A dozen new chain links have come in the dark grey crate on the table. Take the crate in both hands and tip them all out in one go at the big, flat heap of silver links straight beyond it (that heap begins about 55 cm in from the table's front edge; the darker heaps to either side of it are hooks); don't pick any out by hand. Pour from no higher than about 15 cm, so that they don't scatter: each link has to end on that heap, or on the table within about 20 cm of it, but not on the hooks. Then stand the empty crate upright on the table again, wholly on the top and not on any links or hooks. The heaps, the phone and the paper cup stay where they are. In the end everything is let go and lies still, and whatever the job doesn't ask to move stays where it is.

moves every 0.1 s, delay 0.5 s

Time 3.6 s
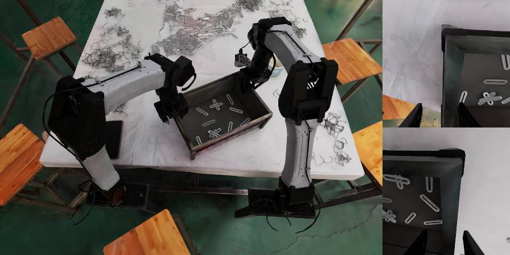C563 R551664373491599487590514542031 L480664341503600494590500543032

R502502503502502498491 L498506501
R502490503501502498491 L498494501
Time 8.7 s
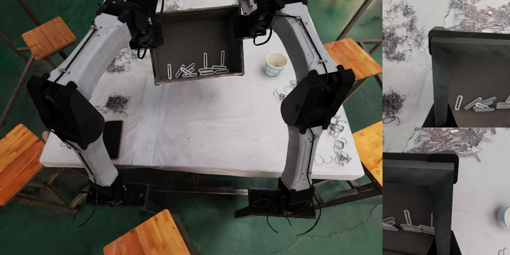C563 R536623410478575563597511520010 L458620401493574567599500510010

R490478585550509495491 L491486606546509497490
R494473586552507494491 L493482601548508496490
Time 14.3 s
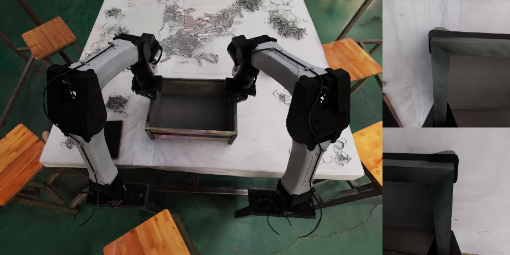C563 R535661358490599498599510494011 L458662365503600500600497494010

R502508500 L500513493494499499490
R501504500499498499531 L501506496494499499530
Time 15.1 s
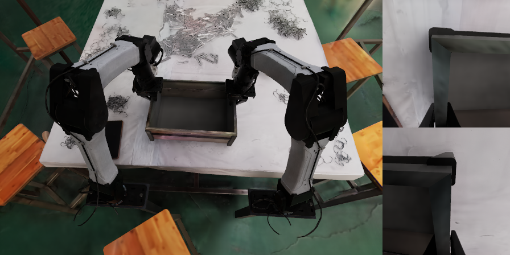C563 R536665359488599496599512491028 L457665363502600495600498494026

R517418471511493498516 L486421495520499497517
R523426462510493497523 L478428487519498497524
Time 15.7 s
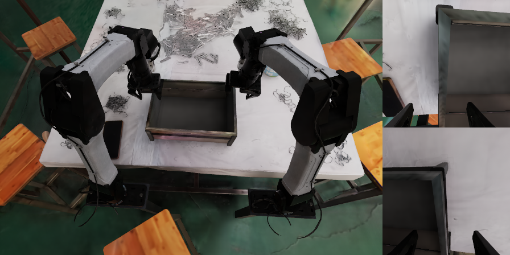C563 R539649360488599509598513488080 L456649359503600499600497494078

R506493473497489495500 L491487500507502501500
R501497479496489496500 L496490507507501501500
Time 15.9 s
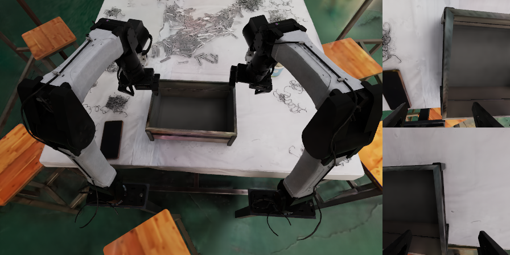C563 R543638357488598517598514487094 L452640356505600506600496496092

R500497481496489496500 L497491508507501500500
R500496482497490497500 L497491508507501500500
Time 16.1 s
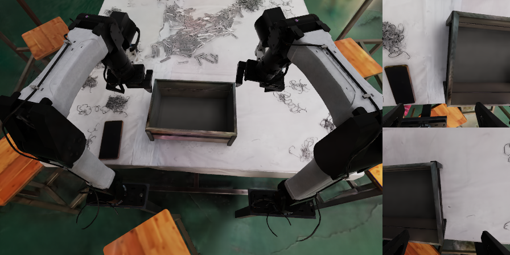C563 R546632353489597521598515486094 L449635353505599511600495497092

R500496482497490497500 L497491508507501500500
R500496484498491497500 L497491508507500500500
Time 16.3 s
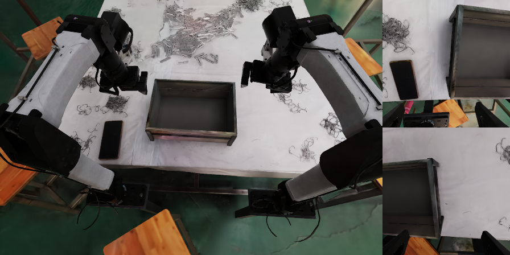C563 R548630351489597523598514486094 L447633350505599511600496496092

R500496487499492498500 L498491508507500500500
R499497492499494499500 L500493506505500500500
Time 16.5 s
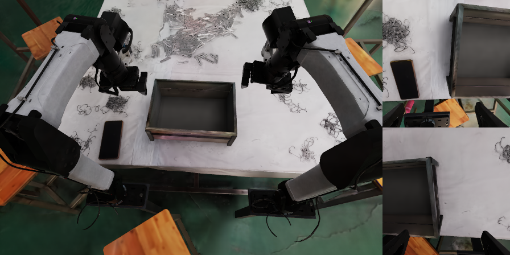C563 R549630350490597522598514486094 L447632349504599511600496496092

R499499496499497499500 L500495505503500499500
L501498503
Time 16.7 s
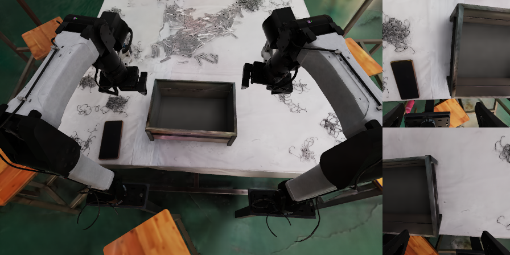C563 R549631349490597521598512488094 L447632350504599512600496495092

R498500502 L501498502
R499500503 L502498501
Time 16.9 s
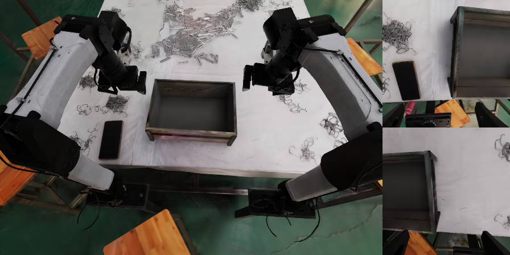C563 R549630347491598520599511490094 L446632350504599513600497495092

R499500503 L502499501
R499500503 L502498501
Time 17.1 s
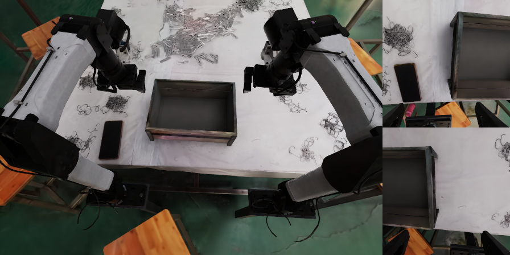C563 R550629346491598519599511493094 L446631351504599516600497495092

R499500503
R499500503
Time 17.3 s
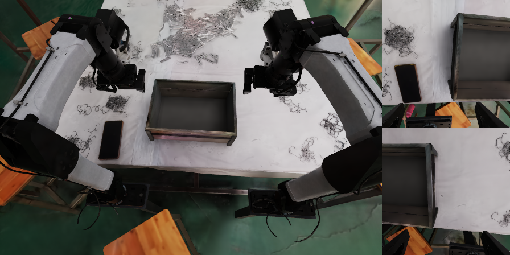C563 R549629345491598518599510494094 L446631351504599517600497495092

R500500503
R500500503 L500502499
R500499503
R500499502
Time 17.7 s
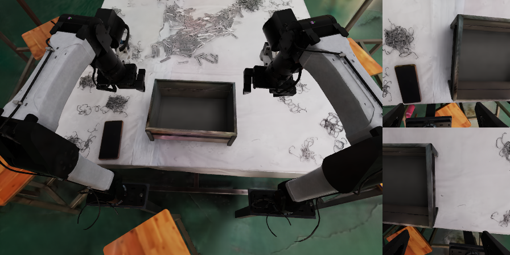C563 R549629345491598518599510495094 L446630352504598518600497495092

hold
hold
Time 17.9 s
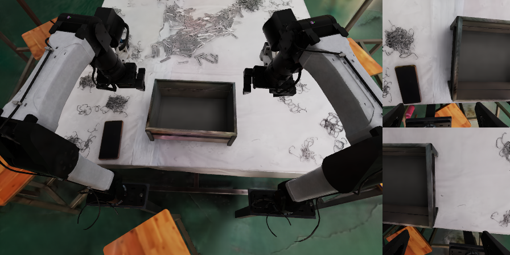C563 R549629345491598518599510495094 L446630352504598518600497495092

hold
hold
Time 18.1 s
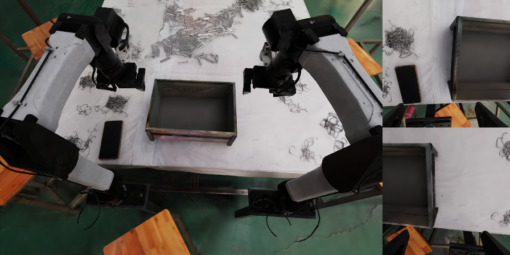C563 R549630345491598518599510495094 L446630352504598518600497495092

hold
hold
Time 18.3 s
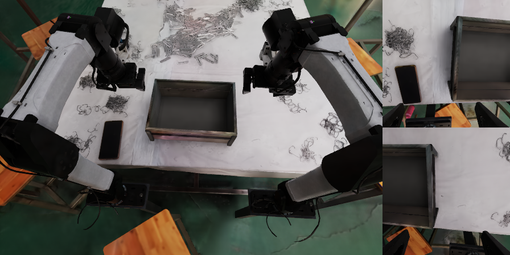C563 R549629346491598518599510494094 L446630352504598518600497495092

hold
hold
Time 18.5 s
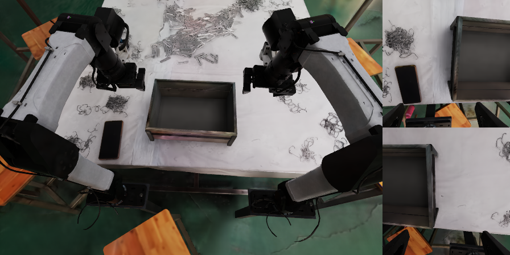C563 R549629346491598518599510494094 L446630352504598518600497495092

hold
hold
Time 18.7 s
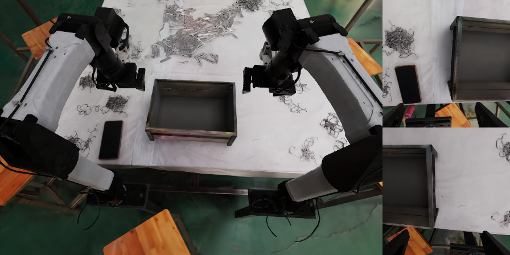C563 R549629346491598518599510494094 L446630352504598518600497495092

hold
hold
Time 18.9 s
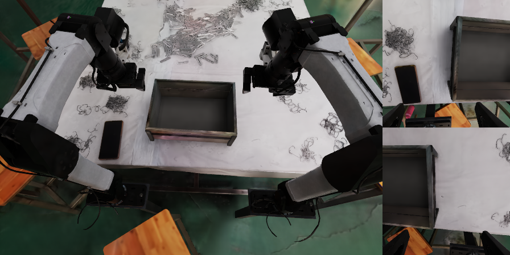C563 R549629346491598519599510494094 L446630352504598518600496495092

hold
hold
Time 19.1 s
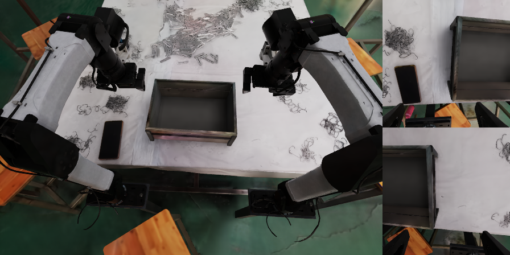C563 R549629346491598519599510494094 L446630352504598518600496495092

done
